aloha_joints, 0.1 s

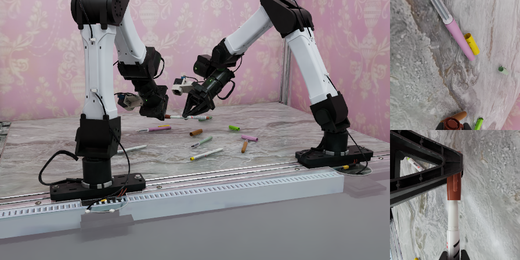R joints 27 119 81 -38 -49 -7, 318 2 77, -20 75 -63, 57 -44 -69, 9. L joints -32 95 48 3 4 -88, 355 70 73, 57 -43 -70, 58 -40 71, 13. Camera -898 383 376, 91 -31 -26, -32 -95 0
[-0.556, 1.666, 0.830, 0.060, 0.065, -1.533, 0.14, 0.473, 2.069, 1.420, -0.661, -0.857, -0.126, 0.09]

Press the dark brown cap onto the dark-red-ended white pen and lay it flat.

[-0.601, 1.661, 0.826, 0.064, 0.027, -1.577, 0.00, 0.473, 2.068, 1.420, -0.664, -0.855, -0.127, 0.00]
